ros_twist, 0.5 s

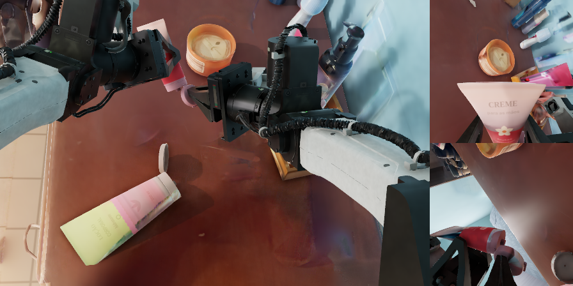R 419 -82 116, 57 63 -52, -55 -18 -82, 0. L 470 -31 131, 54 -63 -56, -19 -73 65, 44. Camera 7 6 699, 48 -17 -86, -8 -99 15

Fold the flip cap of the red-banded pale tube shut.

right_twist: {linear: {x: 0.016, y: 0.012, z: -0.004}, angular: {x: 0.00, y: -0.01, z: 0.00}}
right_gripper: {position: 0.000}
left_twist: {linear: {x: 0.002, y: 0.004, z: 0.000}, angular: {x: 0.01, y: 0.01, z: 0.02}}
left_gripper: {position: 0.033}
